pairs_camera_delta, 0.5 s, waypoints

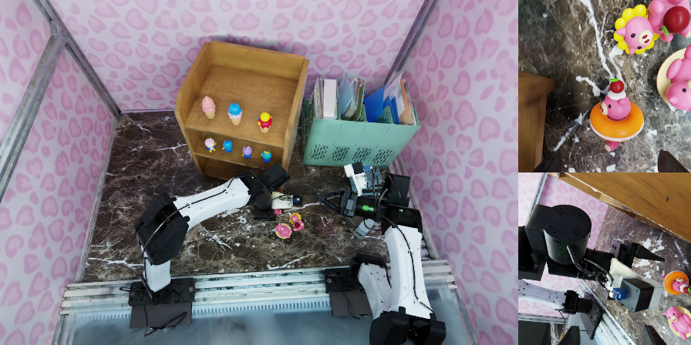R 182 72 793, -90 -18 40, 40 8 91, 42. L 36 113 947, 24 32 92, -5 95 -32, 66. Camera 972, -1 -47 -88

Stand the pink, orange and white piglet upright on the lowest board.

R: grip=-1 | L: position x=+11 y=+23 z=+48 rotation rx=-0.4 ry=+0.7 rz=-0.6 grip=-1
